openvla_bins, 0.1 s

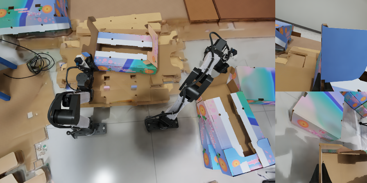R 536 -124 953, 76 40 51, 22 59 -78, 3. L -283 -210 922, 2 -97 24, 96 -5 -27, 3. Camera 1017, 3 -36 -93

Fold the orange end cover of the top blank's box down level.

129 130 123 136 126 129 0 128 128 128 128 128 128 0
